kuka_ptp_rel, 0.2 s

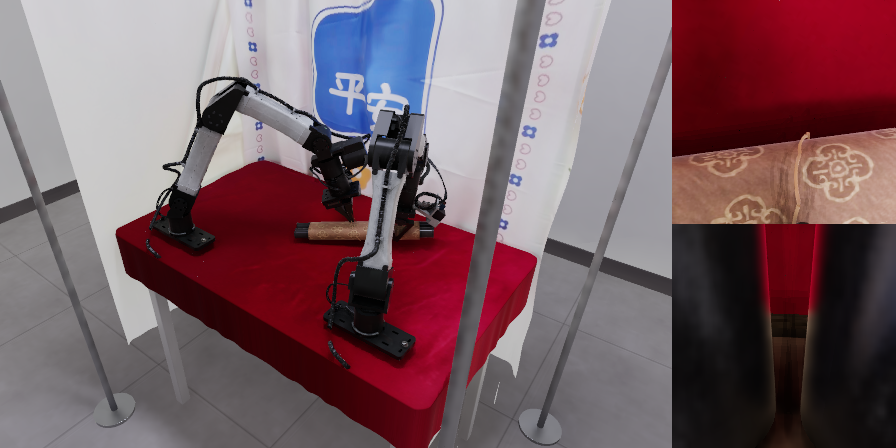R joints 19 118 84 -59 -7 78, 343 -169 41, -8 10 -99, -86 -52 2, 64. L joints -52 118 87 -40 0 -85, 288 -55 67, 20 -26 -94, 51 -80 33, 2. Camera -669 -731 788, 67 51 -54, 61 -80 0

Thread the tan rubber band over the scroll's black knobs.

R: PTP_REL {A1 -0.04, A2 -0.15, A3 -0.11, A4 0.02, A5 -0.07, A6 -0.05}
R: GRIP(23.0)
L: PTP_REL {A1 -0.13, A2 -0.02, A3 0.00, A4 -0.05, A5 -0.34, A6 -0.02}
L: GRIP(0.0)
